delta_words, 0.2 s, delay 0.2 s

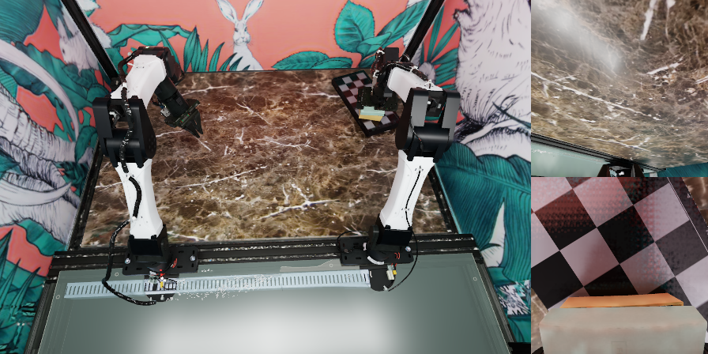R 379 768 681, 16 93 33, 98 -11 -18, 79. L -200 717 530, 42 87 -26, 57 -3 82, 16. Camera 844, 1 88 47, 100 -1 0

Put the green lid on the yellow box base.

R right 6 down 4 away 2 ccw 1 tipleft 1 close 2 L right 0 tipaway 0 open 1
